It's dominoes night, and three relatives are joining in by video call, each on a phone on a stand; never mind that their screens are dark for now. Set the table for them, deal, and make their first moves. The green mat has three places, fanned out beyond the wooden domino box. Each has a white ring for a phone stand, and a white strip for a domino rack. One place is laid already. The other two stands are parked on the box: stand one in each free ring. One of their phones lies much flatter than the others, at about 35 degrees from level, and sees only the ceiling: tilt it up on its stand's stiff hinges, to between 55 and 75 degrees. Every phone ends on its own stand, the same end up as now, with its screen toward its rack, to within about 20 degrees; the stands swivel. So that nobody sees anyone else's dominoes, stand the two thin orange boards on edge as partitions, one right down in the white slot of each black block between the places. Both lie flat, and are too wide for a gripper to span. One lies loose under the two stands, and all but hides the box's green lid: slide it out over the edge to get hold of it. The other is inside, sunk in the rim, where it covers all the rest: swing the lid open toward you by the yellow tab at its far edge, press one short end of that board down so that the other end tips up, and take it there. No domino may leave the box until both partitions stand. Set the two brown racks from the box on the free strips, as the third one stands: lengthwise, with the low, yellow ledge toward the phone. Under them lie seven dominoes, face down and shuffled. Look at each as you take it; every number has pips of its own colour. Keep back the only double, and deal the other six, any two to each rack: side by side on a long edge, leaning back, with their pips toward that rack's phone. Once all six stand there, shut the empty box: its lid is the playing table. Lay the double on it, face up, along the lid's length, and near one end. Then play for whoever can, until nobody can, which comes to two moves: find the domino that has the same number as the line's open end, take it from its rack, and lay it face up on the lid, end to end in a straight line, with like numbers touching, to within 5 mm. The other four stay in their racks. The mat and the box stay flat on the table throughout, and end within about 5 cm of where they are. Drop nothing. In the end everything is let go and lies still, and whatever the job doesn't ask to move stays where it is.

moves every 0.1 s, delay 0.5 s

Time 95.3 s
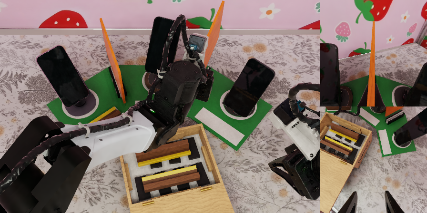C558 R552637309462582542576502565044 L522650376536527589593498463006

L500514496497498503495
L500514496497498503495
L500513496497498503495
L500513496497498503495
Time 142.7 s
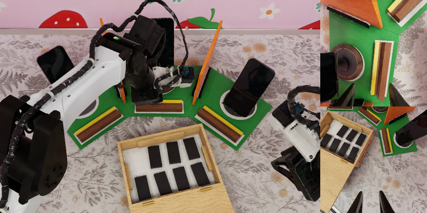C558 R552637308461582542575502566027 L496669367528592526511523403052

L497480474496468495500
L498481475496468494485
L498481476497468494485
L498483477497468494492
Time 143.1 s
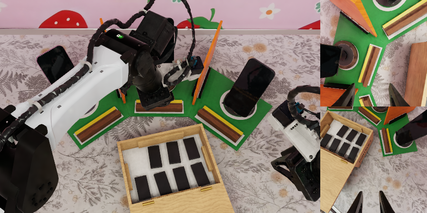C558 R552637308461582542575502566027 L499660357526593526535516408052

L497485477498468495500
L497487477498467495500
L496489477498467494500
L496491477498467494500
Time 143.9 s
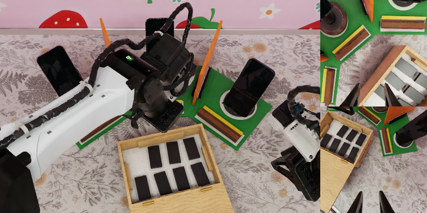C558 R552637308461582542575502566027 L500658339517595525582500443037

L497495476500467494500
L498496476500467493500
L499497476501467493500
L499498477501469494500
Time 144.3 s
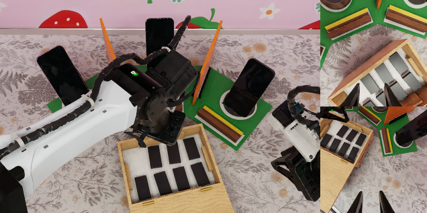C558 R552637308461582542575502566027 L500660331514596523595494468037

L499499480502472495500
L498498485502476495500
L497495491503482496500
L497495495504485497500
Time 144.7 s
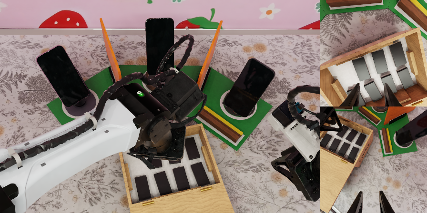C558 R552637308461582542575502566027 L500662322511597521599490492037

L498495497504488497500
L498497496504489498500
L497497496504490499500
L497497496504491499500
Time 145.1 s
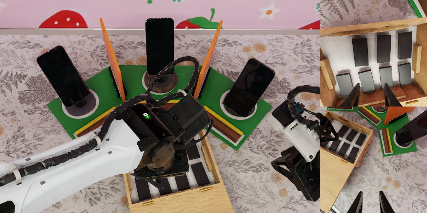C558 R552637308461582542575502566027 L501665315510598519598487514037

L497497496505492499500
L496496497505492499500
L497494499505494499500
L497491502505495499500
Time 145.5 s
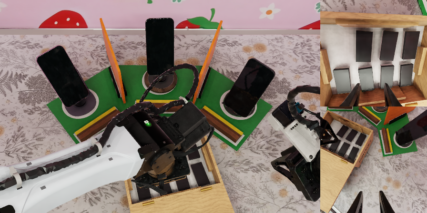C558 R552637308461582542575502566027 L501667313510598519596485524037

L497490503505497500500
L496491503505497500500
L496491502505498500500
L496490502505498500500
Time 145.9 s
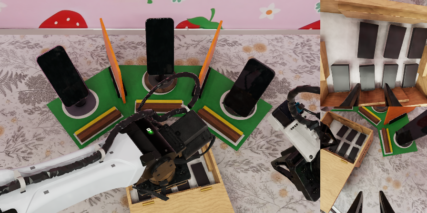C558 R552637308461582542575502566027 L501668311510598519595485529037

L496492502505498501500
L497495502503499501500
L497500501
L498502500
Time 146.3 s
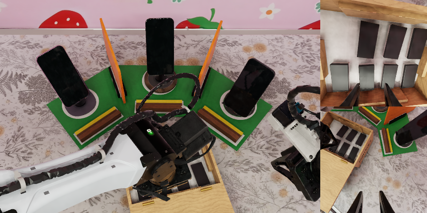C558 R552637308461582542575502566027 L501668311510597520594484530037

L499502499
hold
hold
hold
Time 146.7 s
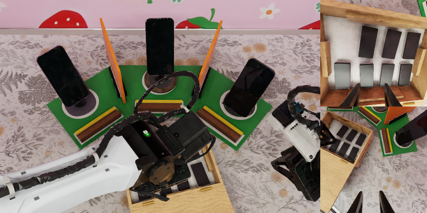C558 R552637308461582542575502566027 L501665312510597524594483531037

hold
L499509498498500502500
L499516498497500504500
L498520497496500505500
L499522497496500505500
L498521497496500505500
L498519497496500505500
L498519497496500504500
L498519498496500504500
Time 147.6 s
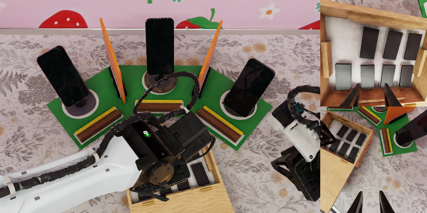C558 R552637308461582542575502566027 L500667312508597524594484531037

L498518498497500504500
L498518498497500504500
L498515498497500504500
L499512498498500503500
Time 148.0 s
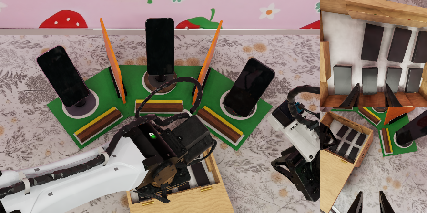C558 R552637308461582542575502566027 L500671311505598521594488532037

L500510499
L500509499
L500509500
L500509500
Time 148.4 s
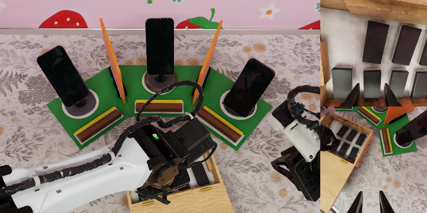C558 R552637308461582542575502566027 L499673311503598520594491532037

L500508500
L500505500
hold
hold
L501499500500500500482
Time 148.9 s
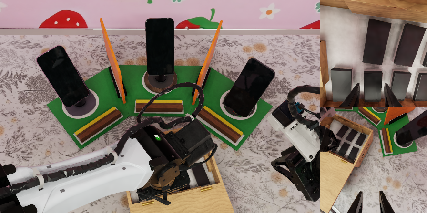C558 R552637308461582542575502566027 L499675311501598519595493532037

L500499500500500500482
L500499500500500500491
L500499500500500500493
L500499500500500500493
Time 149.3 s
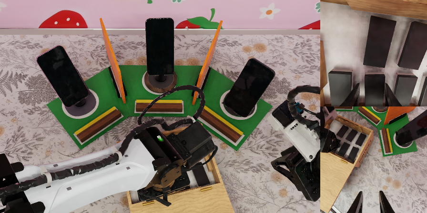C558 R552637308461582542575502566027 L499676311501598518595493532037

L500499500500500500493
L500488500
L500477500
R496500507495506502500 L500464500
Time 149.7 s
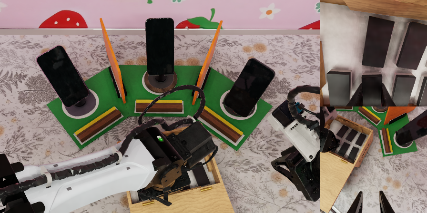C558 R552637308461582542575502566027 L499676311501598518595493532027

R493501513490512503500 L500454500
R490500519486518505540 L502456503505498495490
R489501519484520506540 L503459507510496491490
R490503517482522506530 L506465511515494488490
R490501516483523507510 L509471515519492486490
R488502514482523507505 L513478517521492484490
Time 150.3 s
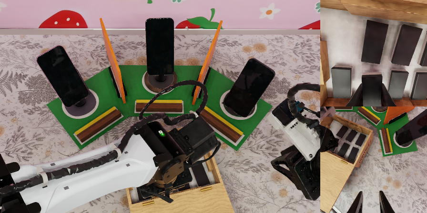C558 R550637311462584539578506562037 L501669312501598519594493532027

R488504512481524506500 L516480520522491482490
R486505510481523506500 L519478522523491481490
R486506509480523506500 L521475524524491479490
R485507507480523506500 L522473524525491479504
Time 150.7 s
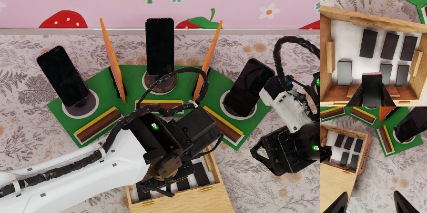C558 R546637318464588532588521543076 L502661314508595530592482535027

R483507507480523507500 L522472523525490478500
R480507505479523507500 L522471524526490478490
R479507504479523507500 L522470523526490477490
R478507503479523507500 L522468523526490477490
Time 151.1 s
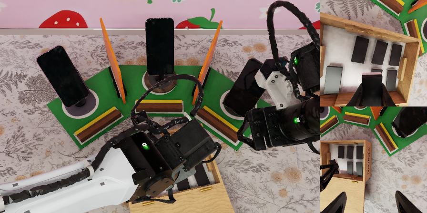C558 R542638323465590525593530522076 L504661317515588545587467536027

R478508502479523507500 L522466524526490476504
R476509502478523507500 L522466524526490476490
R475511502478523507500 L521470524526490477493
R474514500479521506500 L520475522524491479493
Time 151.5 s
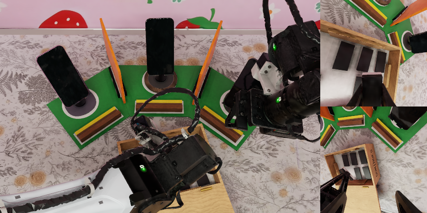C558 R537640327464592517593537496076 L509661320521575563579449534027

R477516498482518505500 L517478519521492482493
R479515498485515504500 L513477516519494484490
R485510498489511503500 L509477512515496487490
R489510499493507502500 L505480508511497491490
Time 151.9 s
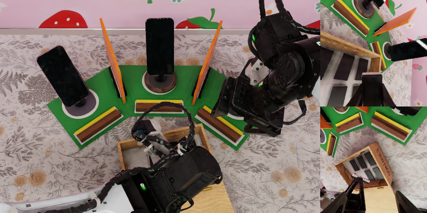C558 R530642331461592509586540469076 L514656325527554579565429526027

R491510499496504502500 L503483505507499494504
R492511499497502501500 L503487503505500496500
R492515497497501501500 L502491502504500498490
R493518496496500500500 L502492502503500498490
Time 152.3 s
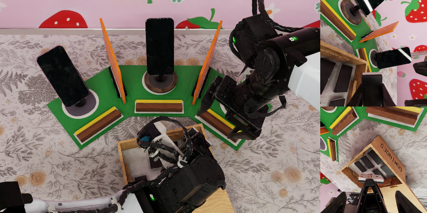C558 R524646331458591501579537450076 L518655329528538588554418518027

R494520495496500500500 L502494501
R494518495496500500500 L501497500501501499504
R496516494496500500500 L501498500
R496513495496500499500 L500499500500501500490
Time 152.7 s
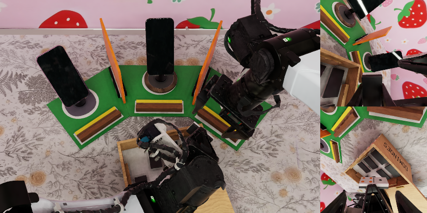C558 R522646332457590503576539448076 L519652330528533590550415516027

R497511495496500499500
R498511494496500499500 L500500500500500500504
R499510495497500499500
R499509495497500499500 L500500500500500500490
